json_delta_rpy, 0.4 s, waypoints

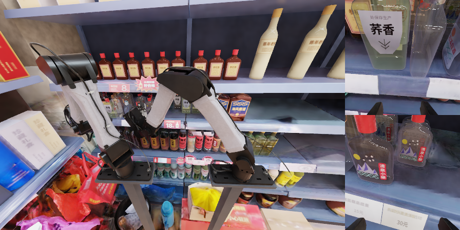R 302 203 35, 94 15 -31, 17 -98 5, 79. L 290 431 42, 92 0 -39, 0 -100 1, 41. Camera -257 6 420, 84 6 -53, 5 -100 -3

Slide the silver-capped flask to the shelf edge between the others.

{"right": {"position": {"x": 2.8, "y": -1.2, "z": 10.2}, "rotation": {"roll": 1.5, "pitch": 0.1, "yaw": 0.5}, "grip": 0.87}, "left": {"position": {"x": 0.2, "y": -0.1, "z": 0.0}, "rotation": {"roll": 0.1, "pitch": 0.1, "yaw": 0.0}, "grip": 0.46}}
